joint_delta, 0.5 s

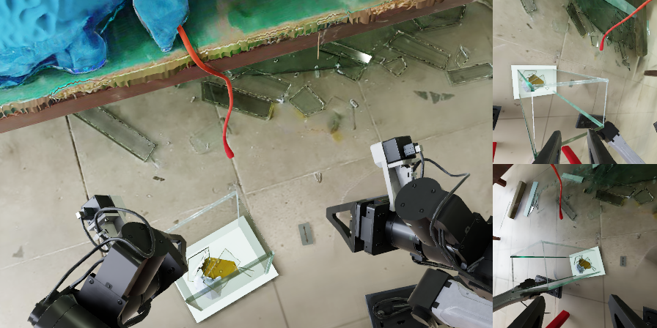R joints 44 54 87 -77 -1 49, 150 -124 401, 49 51 -71, 8 -83 -55, 63. L joints -47 63 97 -90 0 -72, 147 130 400, 40 -40 -83, 31 -79 53, 27. Camera 11 53 1321, 24 -5 -97, -20 -98 0

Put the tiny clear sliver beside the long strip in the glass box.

done
